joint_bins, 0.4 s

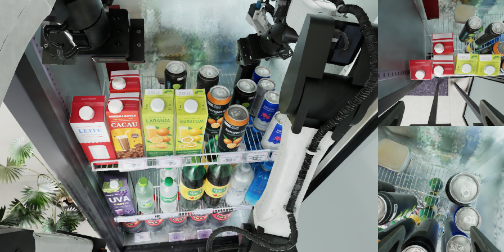R joints -16 115 100 -47 -15 -26, 489 -254 198, 50 13 -85, 24 -97 -1, 84. L joints -17 76 99 -83 -7 -14, 274 101 370, 50 -1 -87, -1 -100 1, 94. Camera -97 17 654, 61 -11 -79, -10 -99 6

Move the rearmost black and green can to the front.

124 166 175 128 120 127 229 128 128 128 128 128 128 255
